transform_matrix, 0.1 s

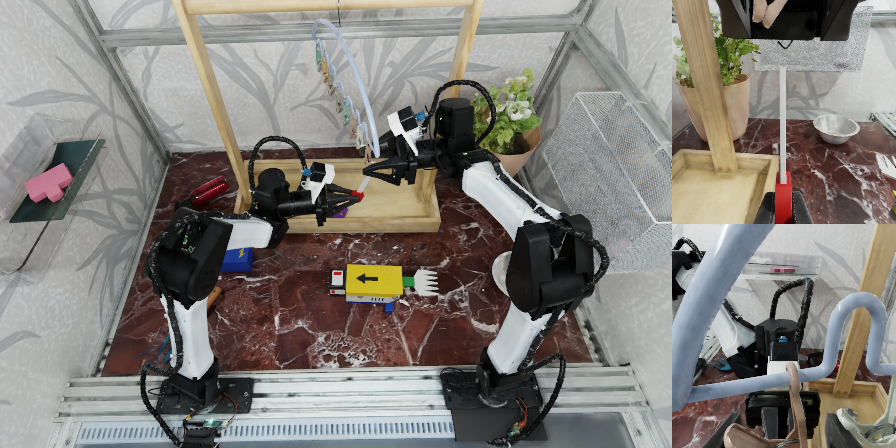R 377 -54 322, -7 100 -6, 100 7 2, 48. L 377 -27 206, 8 -100 2, -100 -8 0, 7. Camera -145 2 867, 56 1 -83, -2 -100 -3
right matrix: -0.028 0.997 -0.069 0.377 0.057 0.070 0.996 -0.054 0.998 0.024 -0.059 0.322; gripper: 0.048
left matrix: 0.000 -0.996 0.084 0.377 0.020 -0.084 -0.996 -0.027 1.000 0.002 0.020 0.206; gripper: 0.007

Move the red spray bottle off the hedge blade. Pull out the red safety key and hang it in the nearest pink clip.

right matrix: -0.017 0.996 -0.086 0.370 0.057 0.086 0.995 -0.051 0.998 0.012 -0.058 0.330; gripper: 0.047
left matrix: -0.001 -0.997 0.083 0.376 0.020 -0.083 -0.996 -0.027 1.000 0.000 0.020 0.206; gripper: 0.000
